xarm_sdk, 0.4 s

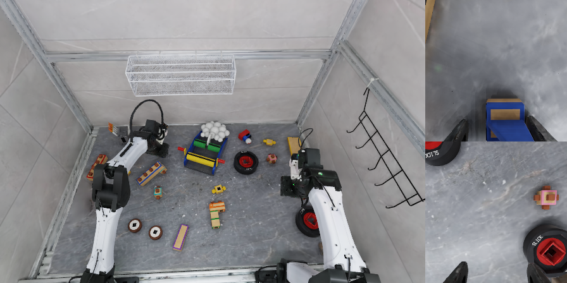R 267 -345 180, 33 -6 -94, -14 -99 1, 55. L 567 179 15, 37 -12 -92, -30 -96 0, 54. Camera -67 -30 912, 61 -4 -79, -5 -100 2
right.set_servo_cartesian([266.9, -345.3, 179.6, 179.6, -19.8, -8.1])
right.set_gripper_position(514)
left.set_servo_cartesian([566.8, 178.9, 14.6, 179.8, -23.1, -17.1])
left.set_gripper_position(512)

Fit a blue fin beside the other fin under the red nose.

right.set_servo_cartesian([267.1, -345.5, 179.5, 179.6, -19.8, -8.1])
right.set_gripper_position(523)
left.set_servo_cartesian([571.5, 175.7, 15.5, 179.7, -24.4, -17.1])
left.set_gripper_position(523)
